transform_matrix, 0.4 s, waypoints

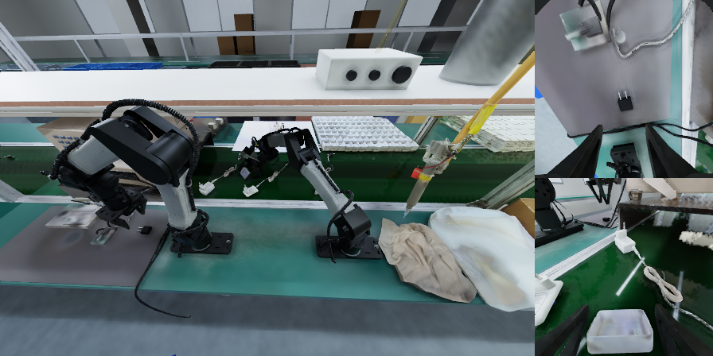R 351 152 15, -51 79 -34, 84 54 -2, 85. L 39 468 83, 1 11 -99, 97 -25 -2, 56. Camera -252 0 559, 72 4 -69, 4 -100 -2
right matrix: -0.172 0.841 -0.512 0.351 0.294 0.540 0.789 0.152 0.940 -0.015 -0.340 0.015; gripper: 0.085
left matrix: 0.250 0.968 0.009 0.039 0.962 -0.249 0.110 0.468 0.109 -0.019 -0.994 0.083; gripper: 0.056

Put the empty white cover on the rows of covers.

right matrix: -0.178 0.842 -0.510 0.351 0.294 0.540 0.788 0.151 0.939 -0.009 -0.344 0.017
left matrix: 0.250 0.968 0.008 0.039 0.962 -0.249 0.108 0.468 0.107 -0.019 -0.994 0.083
